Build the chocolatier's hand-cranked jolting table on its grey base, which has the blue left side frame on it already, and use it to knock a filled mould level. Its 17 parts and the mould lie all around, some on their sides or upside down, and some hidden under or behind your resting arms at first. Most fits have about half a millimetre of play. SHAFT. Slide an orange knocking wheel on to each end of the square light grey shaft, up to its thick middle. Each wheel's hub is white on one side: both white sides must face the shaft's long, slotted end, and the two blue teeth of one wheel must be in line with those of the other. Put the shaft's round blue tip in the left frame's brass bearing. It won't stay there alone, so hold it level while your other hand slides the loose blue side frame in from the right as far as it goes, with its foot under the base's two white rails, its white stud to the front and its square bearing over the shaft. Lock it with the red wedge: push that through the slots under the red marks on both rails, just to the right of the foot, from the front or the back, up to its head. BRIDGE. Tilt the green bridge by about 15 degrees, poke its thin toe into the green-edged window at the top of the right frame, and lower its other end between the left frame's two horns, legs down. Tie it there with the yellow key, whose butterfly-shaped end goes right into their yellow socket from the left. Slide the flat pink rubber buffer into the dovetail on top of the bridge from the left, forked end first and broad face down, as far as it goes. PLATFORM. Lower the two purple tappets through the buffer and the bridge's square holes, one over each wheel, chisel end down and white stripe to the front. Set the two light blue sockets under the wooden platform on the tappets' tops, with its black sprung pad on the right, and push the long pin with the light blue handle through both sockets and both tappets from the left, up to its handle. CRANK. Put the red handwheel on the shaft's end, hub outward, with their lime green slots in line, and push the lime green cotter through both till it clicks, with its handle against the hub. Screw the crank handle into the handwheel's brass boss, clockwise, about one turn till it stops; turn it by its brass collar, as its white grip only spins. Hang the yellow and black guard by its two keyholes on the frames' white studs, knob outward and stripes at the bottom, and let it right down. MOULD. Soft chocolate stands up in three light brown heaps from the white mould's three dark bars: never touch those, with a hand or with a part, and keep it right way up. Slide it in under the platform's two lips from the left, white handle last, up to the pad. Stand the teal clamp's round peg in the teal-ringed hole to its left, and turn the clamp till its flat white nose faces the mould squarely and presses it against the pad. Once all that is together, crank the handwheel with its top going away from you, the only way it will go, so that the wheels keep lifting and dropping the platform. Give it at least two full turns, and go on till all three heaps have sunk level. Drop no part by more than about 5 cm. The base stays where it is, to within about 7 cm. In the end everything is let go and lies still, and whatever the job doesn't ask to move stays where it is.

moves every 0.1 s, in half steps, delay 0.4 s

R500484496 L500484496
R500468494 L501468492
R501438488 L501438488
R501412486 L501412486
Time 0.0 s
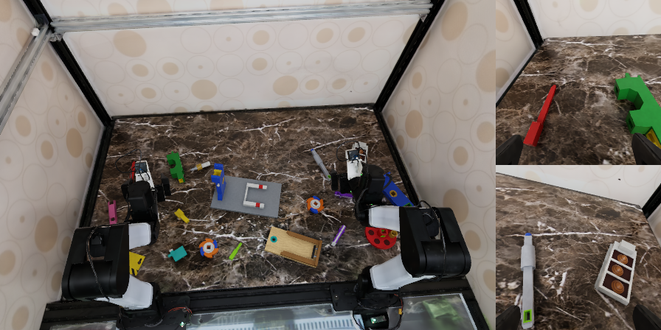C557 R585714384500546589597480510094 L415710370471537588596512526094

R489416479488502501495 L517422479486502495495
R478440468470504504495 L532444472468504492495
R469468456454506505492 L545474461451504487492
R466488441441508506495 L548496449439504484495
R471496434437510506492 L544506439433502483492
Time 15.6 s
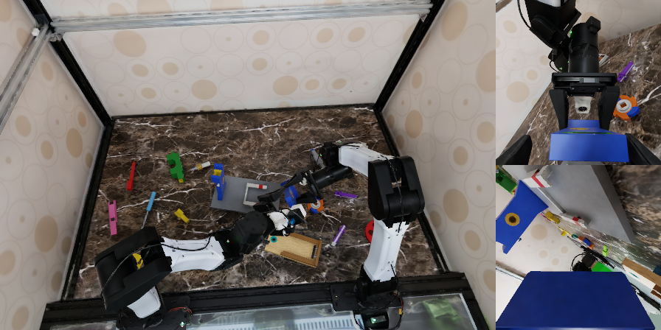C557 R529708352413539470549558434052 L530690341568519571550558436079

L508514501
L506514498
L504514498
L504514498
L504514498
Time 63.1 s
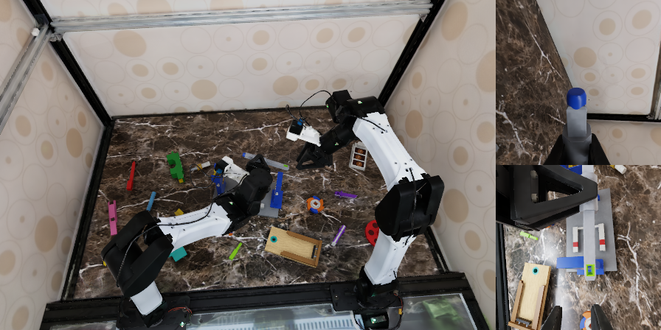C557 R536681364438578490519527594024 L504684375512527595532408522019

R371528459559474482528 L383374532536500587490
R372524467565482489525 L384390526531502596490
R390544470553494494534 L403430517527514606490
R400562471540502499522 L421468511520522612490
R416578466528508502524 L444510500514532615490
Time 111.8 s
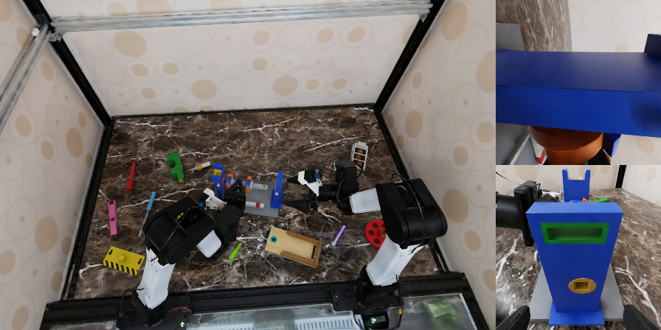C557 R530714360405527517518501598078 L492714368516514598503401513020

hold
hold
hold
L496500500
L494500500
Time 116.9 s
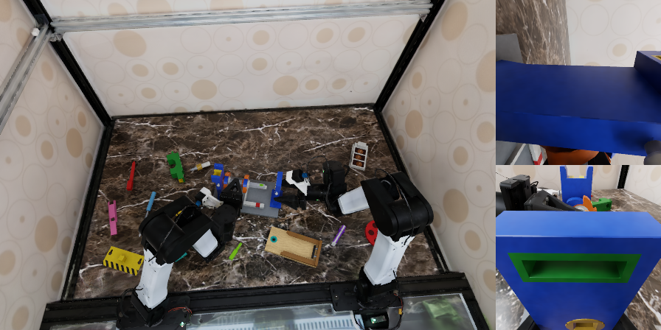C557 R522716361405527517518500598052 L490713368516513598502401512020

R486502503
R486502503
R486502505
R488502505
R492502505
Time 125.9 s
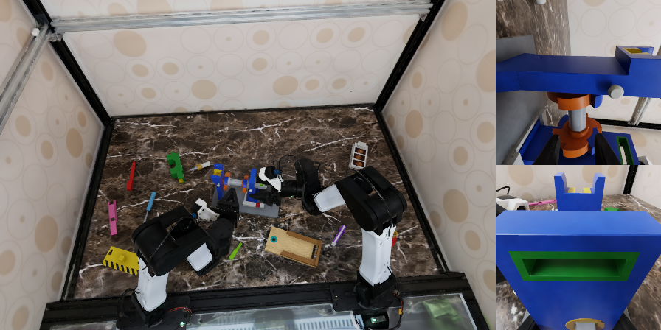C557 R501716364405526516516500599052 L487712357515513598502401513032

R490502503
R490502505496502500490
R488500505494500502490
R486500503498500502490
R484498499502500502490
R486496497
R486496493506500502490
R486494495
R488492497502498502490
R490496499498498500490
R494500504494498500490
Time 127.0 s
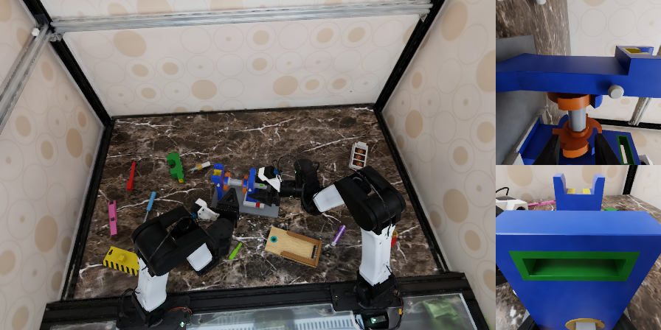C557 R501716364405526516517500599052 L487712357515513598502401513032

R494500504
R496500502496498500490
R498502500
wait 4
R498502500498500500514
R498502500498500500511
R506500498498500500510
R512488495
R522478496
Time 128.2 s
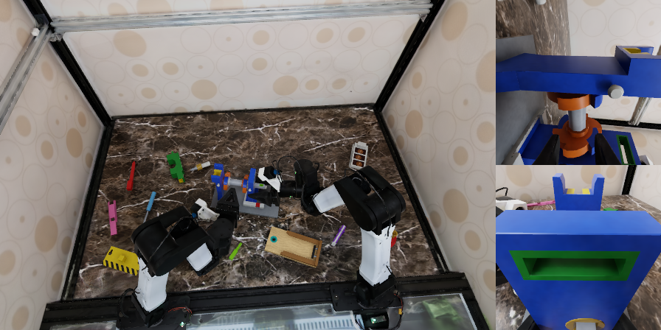C557 R501716364405526517517500599052 L487712357515513598502401513032

R526472494500496504500
R528464496502496506500
R524454498503494508500
R520450495505494510500
R519452493505494510500
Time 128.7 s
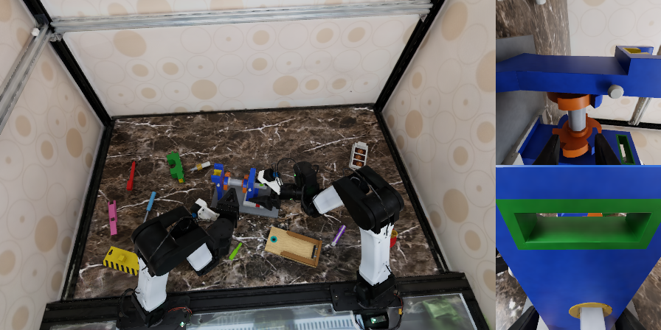C557 R503721363406530517519502598062 L487712357515513598502401513032

R521454493505494510500
R518454495505494508500
R512454497505494508500
R506456496505494508500
R502458494505494510500
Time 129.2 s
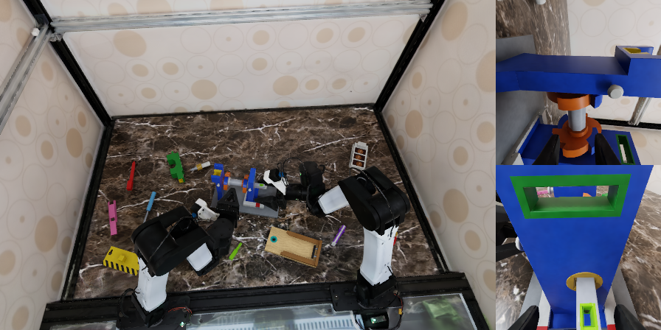C557 R507720363406531518519503598062 L487712357515513598502401513032

R502460496505494510500
R502460496505494510500
R502458498505494510500
R502462500505496508500
R500470500504498506500
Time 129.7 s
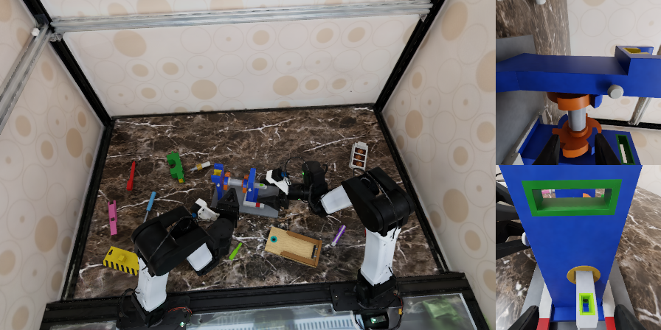C557 R508720363406531517519503598062 L487712357515513598502401513032

R500486500
hold
hold
hold
hold
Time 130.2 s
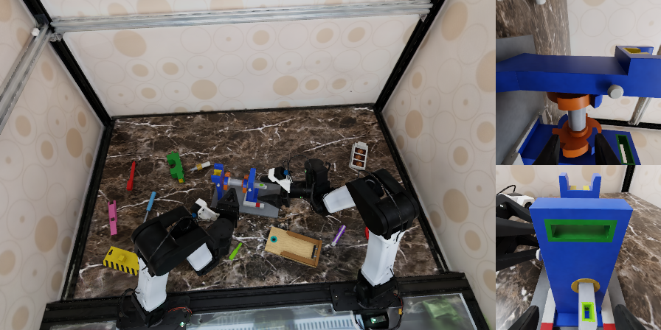C557 R508714363405526516516500599062 L487712357515513598502401513032

L496492494498504502500
L495486490496508506500
L482474469491516511500
L471472450485524519500
L455492429478532529500
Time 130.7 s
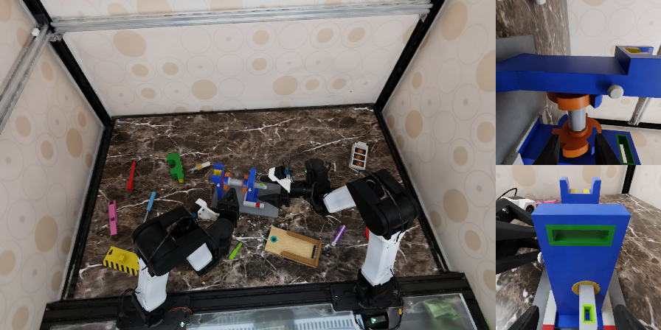C557 R508714362405526516516501599062 L487711357515513598502401513032

L448516416472536534500
L429556449469532564500
L415580488470526588500
L396592527470520608500
L389586540470522616500
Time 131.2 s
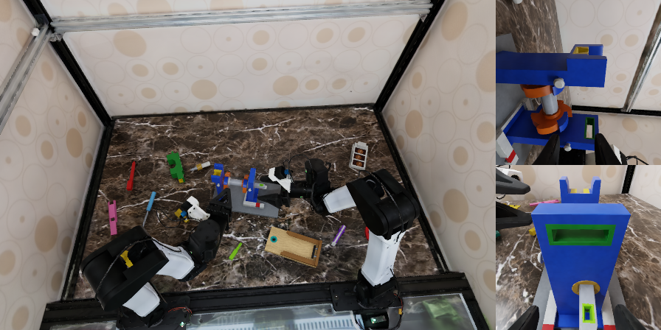C557 R508714362405526516516501599062 L482699348528514595507401513032

L385554540472528610506
L379534534475534604506
L375528513473540596506
L372524497470544590500
L373514479470546582500
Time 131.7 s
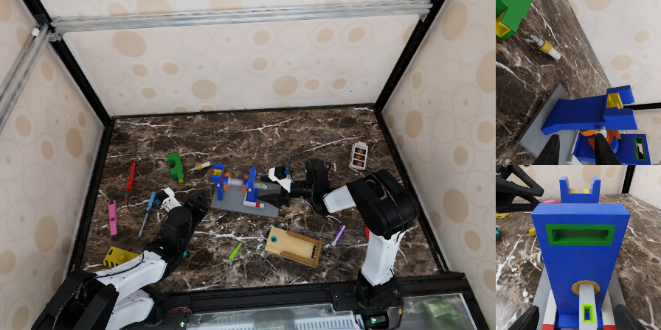C557 R508714363405526516517501599062 L458706355516539591557421524034

L378504467471550574500
L381500458475550566500
L385500454476550558500
L397530485483538545500
L406562522488528531500
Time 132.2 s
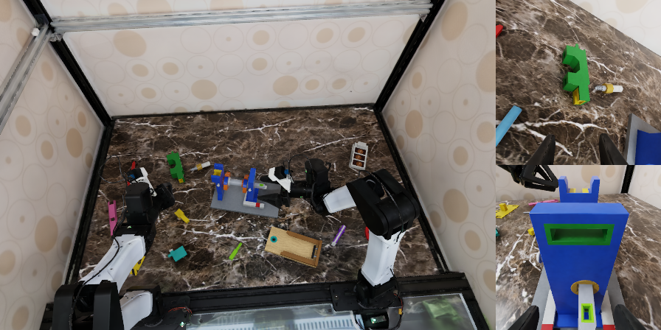C557 R508714363405526516517501599062 L426706359501557582592467522039

L421596545490518521500
L416592558501508518500
L437548564513506517500
L457512565519504515500
L476484550519504511500
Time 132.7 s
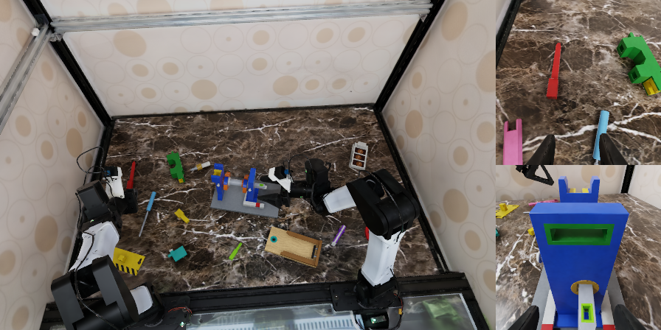C557 R508714363405526516517501599062 L400718357496570572599494510039

L486478533516502507500
L493484518510500503500
L497494510
L499498508
L500498506
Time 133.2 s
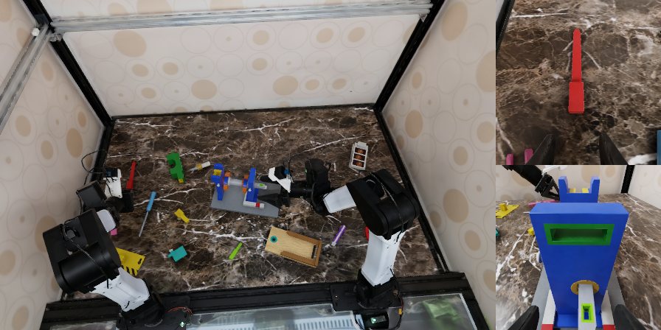C557 R508714363405526516517501599062 L393724364493566575600501509039

L502500504
L502500504
hold
hold
hold
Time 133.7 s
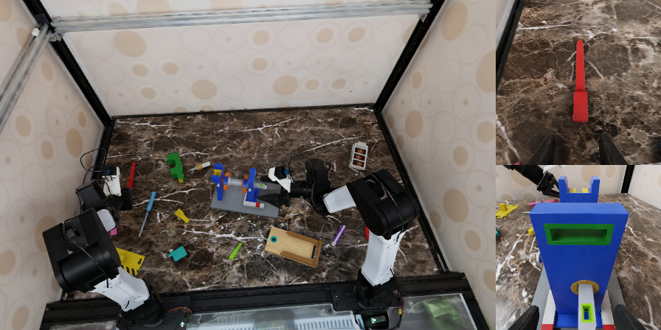C557 R508714363405526516517501599062 L393723365492564576600502509039

hold
hold
L495490510496498500500
L490480521494498502500
L489472541484496501500
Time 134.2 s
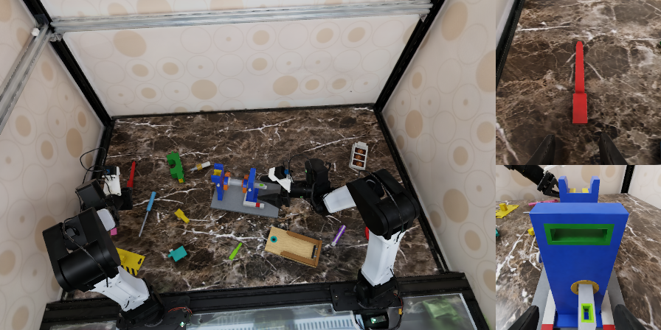C557 R508714363405526516517501599062 L393723366493564577600501509039

L491482543474496498500
L494502530470494496500
L501528512464494493500
L508546499463494491500
L510548499464496493500
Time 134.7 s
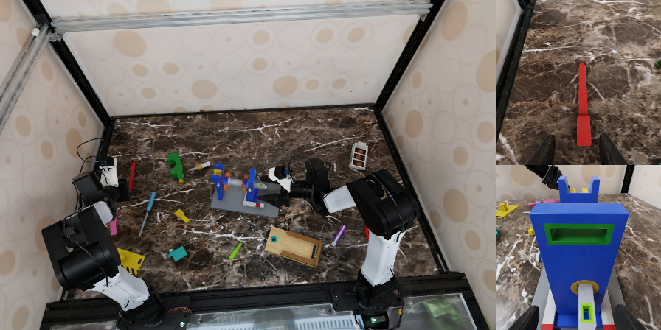C557 R508714363405526516517501599062 L391715375492563577600503508039

L508540497470496496500
L504532494474496496500
L503526490478496498500
L501526490484496499500
L499528490486498499500
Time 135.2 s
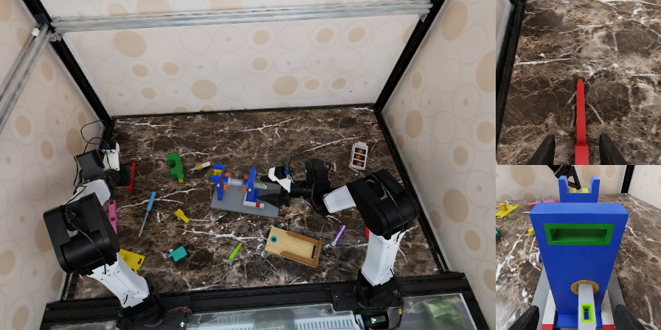C557 R508714363405526516517501599062 L392716382495573569600500507039

L499530492488498501500
L498528496490498501500
L498520494492498501500
L498514494492498501500
L496508494494498504500
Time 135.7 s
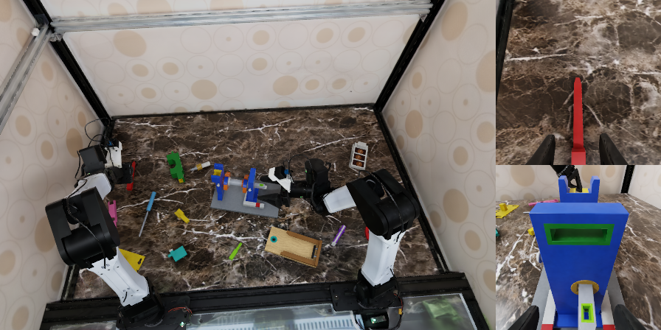C557 R508714363405526516517501599062 L392719383496576565600499508039

L496508494494496504500
L499510490494496504500
L499510490494498502500
L499510490494498502500
L499510490
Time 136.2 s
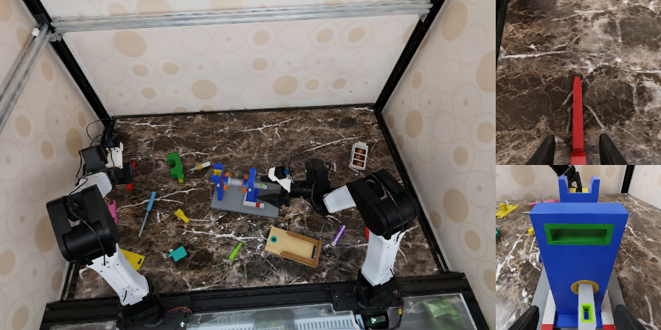C557 R508714363405526516517501599062 L392721384496577564600499508039

L499508492
L500506494
L502504496
L502504498
hold
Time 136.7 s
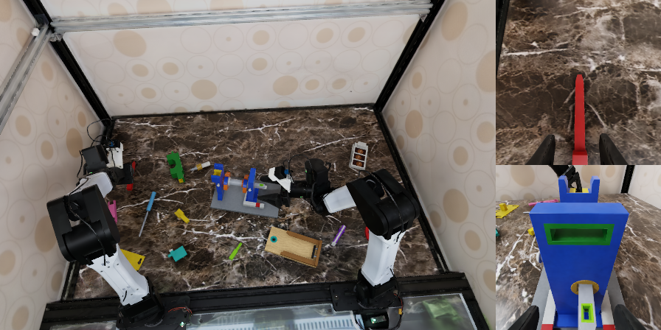C557 R508714363405526516517501599062 L392721383494578562600500509039

hold
L503518512
L504534524
L502540534
L495528542
L489506541510500503500
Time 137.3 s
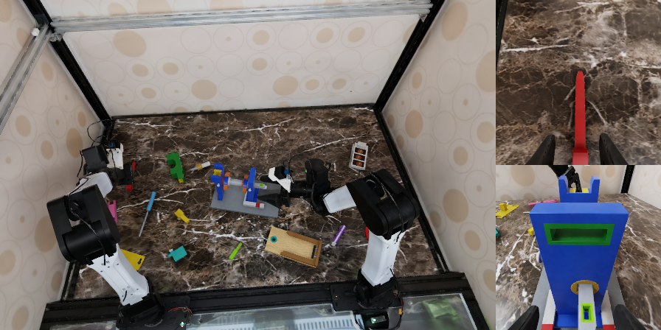C557 R508714363405526516517501599062 L392722383494579561600500509039

L487494541512500505500
L490496529510498503500
L494496526508498503500
L495496518506498500500
L495496514
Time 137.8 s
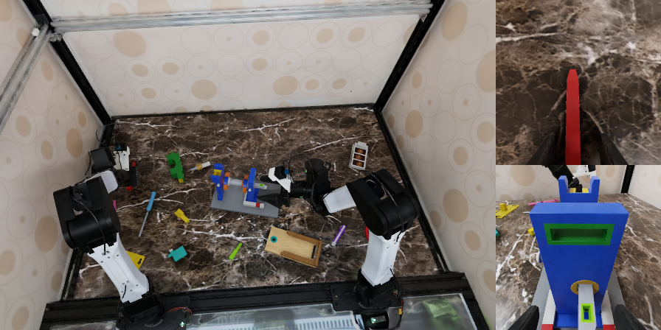C557 R508714363405526516517501599062 L393731386496581559600499508039

L497496512
L497496510
L497496510
L497496510
L497496508504500500460
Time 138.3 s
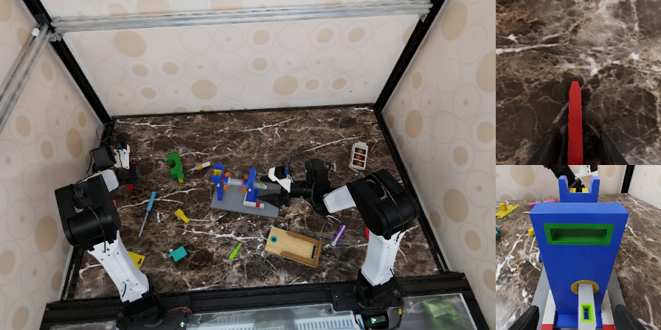C557 R508714363405526516517501599062 L392731388495580560600500508039

L498496506504500500460
L500498504502500500482
L500498502502500500490
L500498502502500500490
L500498502502502500490
L500490500
L500482500
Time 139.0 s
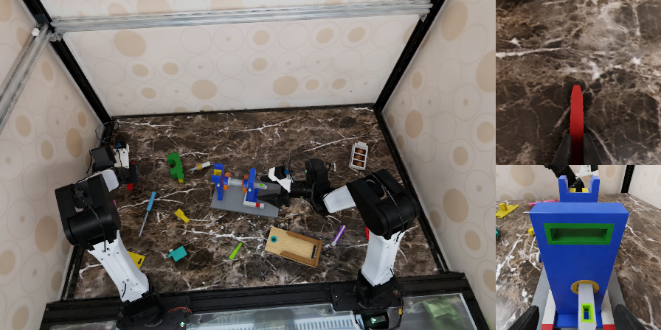C557 R508714363405526516517501599062 L392731389495579561600500509011

L502468500
L502452500
L502436500
L502424498
L502430498
L502440498
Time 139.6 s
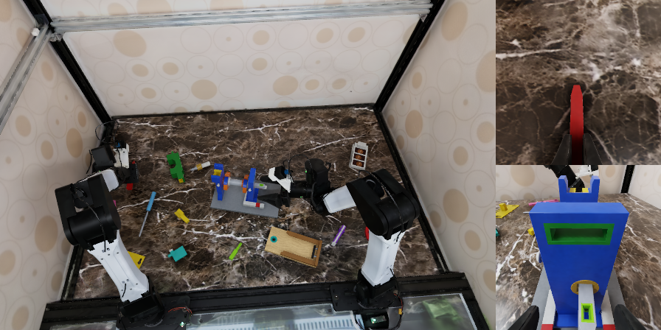C557 R508714363405526516517501599062 L392731389495579561600500509011

L502458496
L504466494
L502466496
L502464498
L502466500
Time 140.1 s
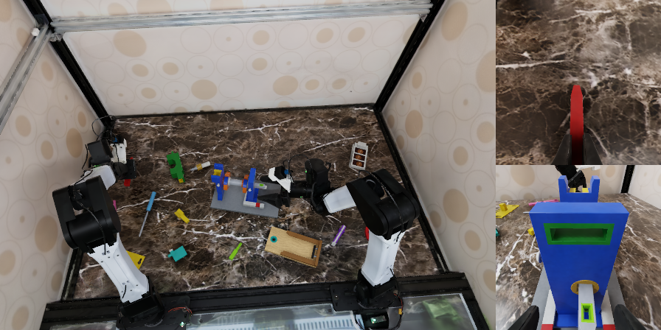C557 R508714363405526516517501599062 L392725390495579561600500509011

L500474502
L500488502
hold
L502504498
L500504500
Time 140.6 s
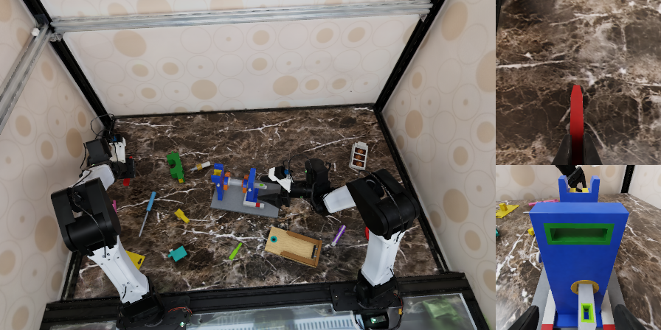C557 R508714363405526516517501599062 L392721389495579562600500509011

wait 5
R502496502496504498500 L527500492497494484490
R504490504492510493500 L553496482496490468490
R514482505487520487500 L599488463492482439490
R520468507481528481500 L634480445488476419490
R534458500478538474500 L656476425479470404490
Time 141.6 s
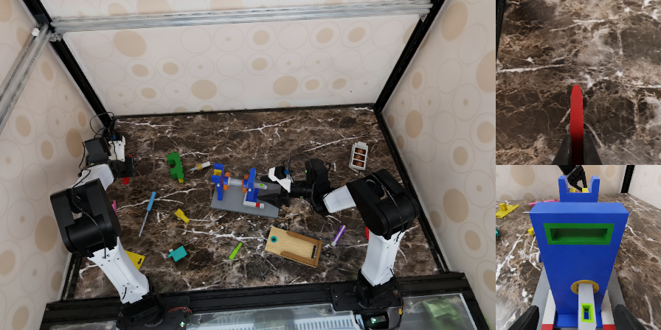C557 R508714363405526516517501599062 L392721389496579562600499508011

R549464493472546468500 L660480415469466398490
R542464473473538460500 L651486410461466401490
R533464456473528456500 L641490408455466405490
R490450445487500461500 L629492407450468410490
R454432445500476468500 L623490406446472414490
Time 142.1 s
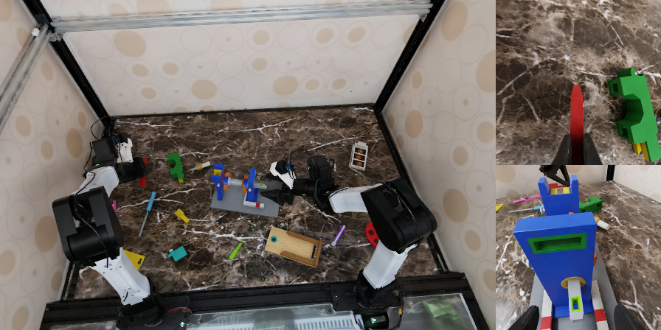C557 R513708364412538529534506594062 L414715382522578559589460520011

R436430443510460477492 L621486400440472416490
R436432441515456483492 L624484394432474413490
R437428431519450487491 L622482384424474414490
R429420421521442491495 L619478380418476416490
R425404403524434496492 L606476383415478422490
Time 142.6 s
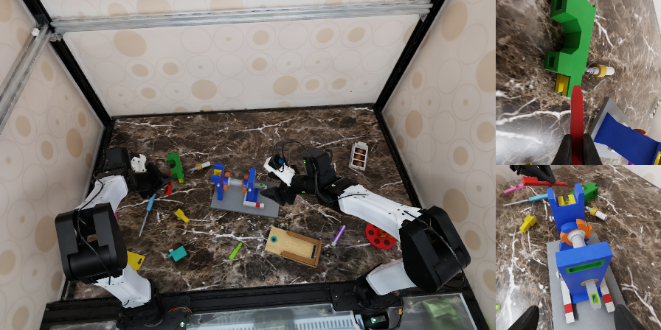C557 R509696356420555526533503594059 L438711367553571547554430546011

R424396388524428500494 L596474386415480426490
R416424376504444494500 L586470388411482430490
R407458373487460487500 L580468385407484431490
R413520402467492478500 L574462385400486435490
R424562437456518473500 L568460382394490436490
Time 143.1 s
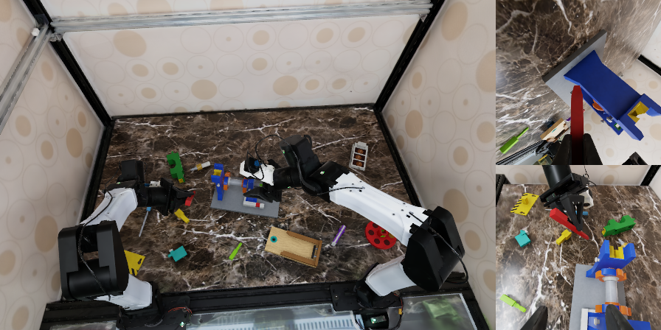C557 R494678344417555507500487599045 L458707349578556529515439577011

R450560476465526478500 L553464401405492447490
R462534495481524489500 L540472421419494456490
R476498504494516500500 L524482446442496470490
R481478507500510506500 L513490463457498479490
R486474501501504508500 L508496474469498486490
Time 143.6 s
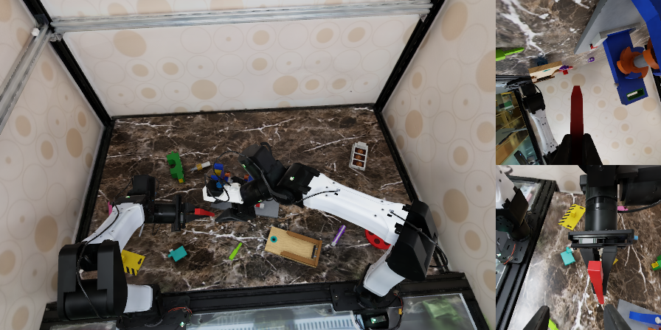C557 R476683325425565487488505599045 L472699330594534511494484598011

R486476499504502506500 L506502476475498490490
R488476499504500506500 L504504478476498492490
R488478499504500506500 L504504478480500493490
R488478499504500506500 L503502482484500495490
R492482499 L503502488488500495490
